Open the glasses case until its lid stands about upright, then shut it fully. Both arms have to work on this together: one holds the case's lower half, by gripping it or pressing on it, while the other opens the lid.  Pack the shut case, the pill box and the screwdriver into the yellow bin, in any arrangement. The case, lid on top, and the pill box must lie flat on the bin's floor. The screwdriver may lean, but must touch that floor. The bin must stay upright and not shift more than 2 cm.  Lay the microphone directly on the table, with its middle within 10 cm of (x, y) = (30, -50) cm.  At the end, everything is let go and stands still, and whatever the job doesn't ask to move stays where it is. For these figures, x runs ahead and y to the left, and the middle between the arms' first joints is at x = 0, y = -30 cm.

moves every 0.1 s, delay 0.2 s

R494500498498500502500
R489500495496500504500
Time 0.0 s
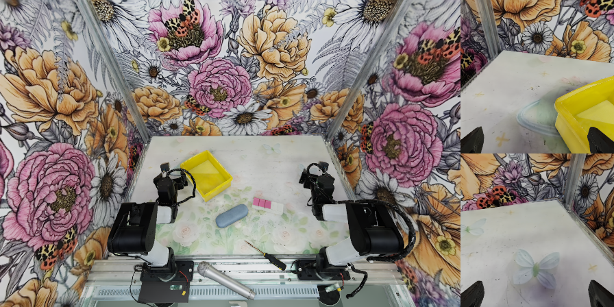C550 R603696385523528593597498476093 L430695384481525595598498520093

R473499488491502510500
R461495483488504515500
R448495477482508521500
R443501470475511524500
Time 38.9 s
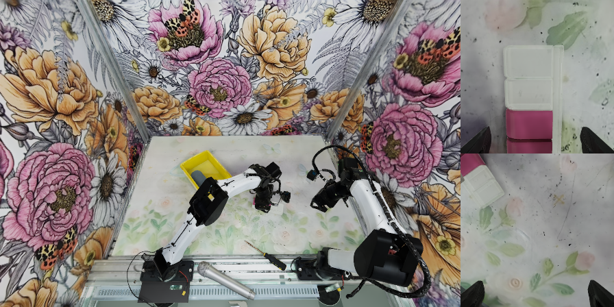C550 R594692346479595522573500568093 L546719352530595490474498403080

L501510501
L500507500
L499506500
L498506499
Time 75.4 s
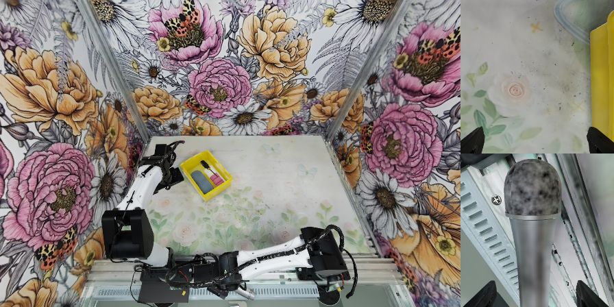C550 R493715277487599508542498591070 L430692363485596525586500552092

R495516499
R497509500
R501507500
R504507500
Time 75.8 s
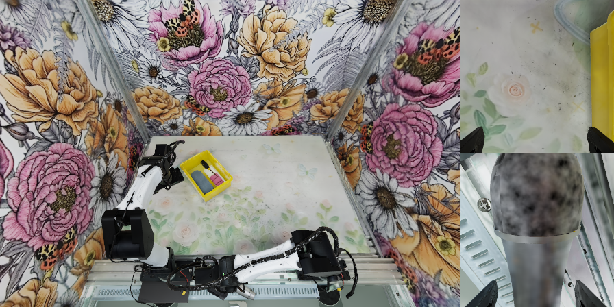C550 R491722277486599508542499591069 L430692363485596525586500552092

R505507500
R505505500500500499494
R505505500500500499494
R504504500500500499488
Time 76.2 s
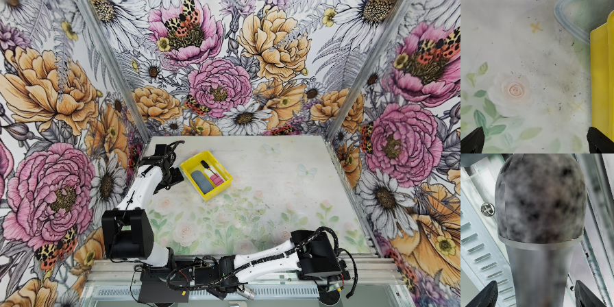C550 R491722277485599508542499591067 L430692363485596525586500552092

R502502500500500499488
R500500500500500500488
R500500500500500500488
R500494500500500500488
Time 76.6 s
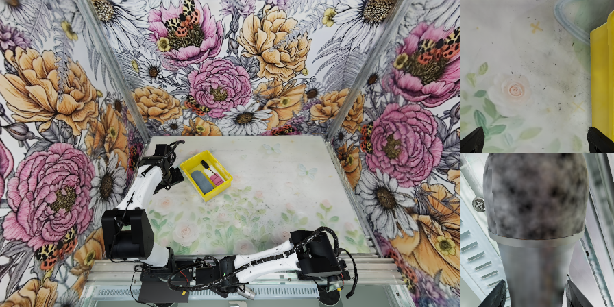C550 R492724277486599508542499591051 L430692363485596525586500552092

R500489500500500500488
R504477504500500500488
R507465508499500500488
R517463522499500501494
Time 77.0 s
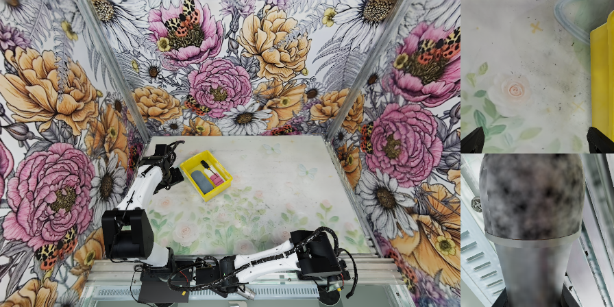C550 R492724277486599508542499591037 L430692363485596525586500552092

R525462533499499503494
R535468550499499505494
R544477559499498504504
R547484561499497503500
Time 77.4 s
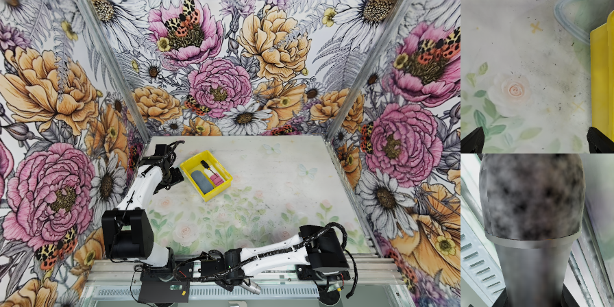C550 R499718283489599509543497590037 L430692363485596525586500552092

R544486559499495504500
R541486558499493506500
R540486558499492507500
R541487558499492507500
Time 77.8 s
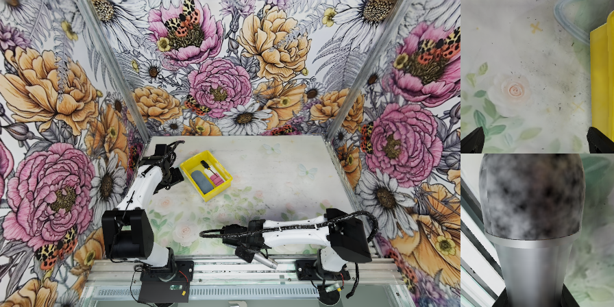C550 R518717304492599509547496588037 L430692363485596525586500552092

R541488558500491506500
R541489557500490506500
R541490557500489505500
R542490557500489505500
